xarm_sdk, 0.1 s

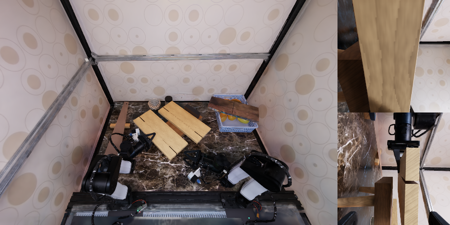R 195 -20 138, 38 93 -2, 0 2 100, 78. L 315 165 163, 68 -74 -1, 0 -1 100, 19. Camera -121 74 891, 65 0 -76, -1 -100 -1
right.set_servo_cartesian([195.2, -20.1, 137.8, 91.0, 0.1, 157.8])
right.set_gripper_position(691)
left.set_servo_cartesian([314.7, 165.4, 162.8, 90.4, -0.1, 42.7])
left.set_gripper_position(168)

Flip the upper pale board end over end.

right.set_servo_cartesian([195.2, -20.1, 137.9, 90.9, 0.2, 157.8])
right.set_gripper_position(676)
left.set_servo_cartesian([315.7, 166.3, 158.7, 88.9, -1.0, 43.2])
left.set_gripper_position(0)
